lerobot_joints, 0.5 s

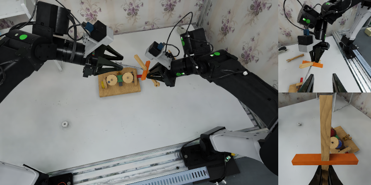R joints 12 65 51 -33 -42 -34, 264 -131 211, 36 76 -55, 89 -45 -3, 10. L joints -34 89 90 -44 58 44, 233 -24 333, -15 -92 -37, -98 20 -10, 33. Camera -115 -8 712, 52 -12 -84, -21 -98 0
{"right_j1.pos": 12.1, "right_j2.pos": 65.2, "right_j3.pos": 51.1, "right_j4.pos": -33.1, "right_j5.pos": -41.9, "right_j6.pos": -33.7, "right_grip.pos": 10, "left_j1.pos": -33.5, "left_j2.pos": 89.1, "left_j3.pos": 89.6, "left_j4.pos": -43.6, "left_j5.pos": 58.0, "left_j6.pos": 43.9, "left_grip.pos": 35}

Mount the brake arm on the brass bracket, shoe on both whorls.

{"right_j1.pos": 17.5, "right_j2.pos": 62.1, "right_j3.pos": 50.9, "right_j4.pos": -31.3, "right_j5.pos": -50.5, "right_j6.pos": -40.5, "right_grip.pos": 0, "left_j1.pos": -33.5, "left_j2.pos": 89.1, "left_j3.pos": 89.6, "left_j4.pos": -43.6, "left_j5.pos": 58.0, "left_j6.pos": 43.9, "left_grip.pos": 34}
